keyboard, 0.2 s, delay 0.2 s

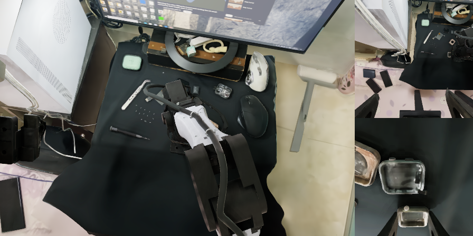R 19 928 201, 0 100 -4, -13 -4 -99, 37. L -262 512 140, 5 89 46, 100 0 -10, 92. Camera 949, 0 96 28, 100 0 0

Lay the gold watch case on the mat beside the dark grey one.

R> x6
